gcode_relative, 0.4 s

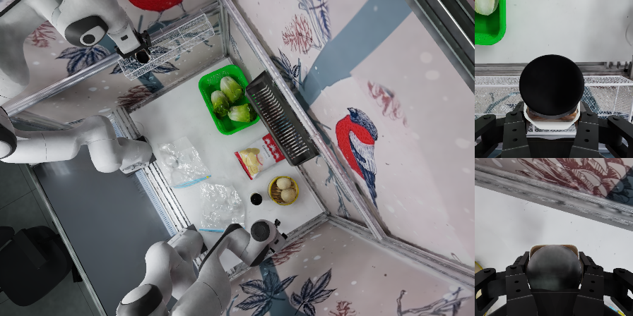R 431 -441 149, 11 -36 -93, -96 -28 0, 46. L 347 513 420, 0 9 -100, -100 2 0, 41. Camera 430 -113 1177, 4 8 -100, 86 -51 0

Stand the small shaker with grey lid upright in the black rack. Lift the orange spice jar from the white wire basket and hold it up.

T1 G91 G1 X12.3 Y33.6 Z44.9 A0.2 B-0.2 C7.4 S5.7
T2 G91 G1 X9.8 Y-38.5 Z11.3 A-0.2 B0.0 C0.1 S0.8
